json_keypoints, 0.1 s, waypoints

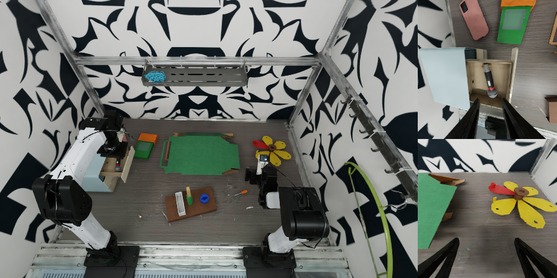R 372 -305 66, 86 0 -51, 0 -100 -1, 91. L 351 334 200, 16 25 -95, 0 -97 -25, 40. Camera -114 -63 914, 62 0 -78, 1 -100 1
{"right": {"points": [268.3, -305.8, 127.1, 372.0, -250.0, 67.0, 371.6, -360.6, 65.6]}, "left": {"points": [331.6, 304.1, 315.0, 351.3, 304.8, 192.8, 351.1, 363.2, 208.0]}}

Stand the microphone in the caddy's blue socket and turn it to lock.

{"right": {"points": [268.4, -305.8, 127.1, 372.0, -250.0, 67.1, 371.7, -360.6, 65.6]}, "left": {"points": [332.4, 305.6, 316.0, 353.3, 307.2, 194.1, 352.9, 364.9, 209.4]}}
